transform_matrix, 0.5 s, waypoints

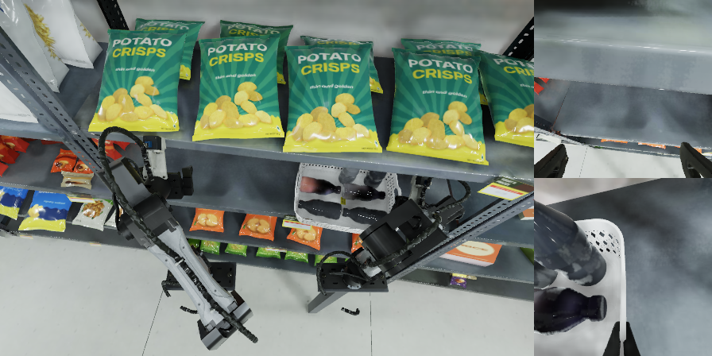R 240 -405 73, 79 1 -62, -14 -97 -20, 3. L 191 271 322, 84 -2 -55, -1 -100 2, 93. Camera -182 32 928, 50 0 -86, 1 -100 0
right matrix: 0.603 -0.138 0.785 0.240 -0.241 -0.971 0.014 -0.405 0.760 -0.197 -0.619 0.073; gripper: 0.003
left matrix: 0.547 -0.010 0.837 0.191 0.013 -1.000 -0.021 0.271 0.837 0.022 -0.547 0.322; gripper: 0.093

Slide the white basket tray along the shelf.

right matrix: 0.594 -0.106 0.797 0.227 -0.235 -0.971 0.046 -0.428 0.769 -0.214 -0.602 0.079; gripper: 0.000
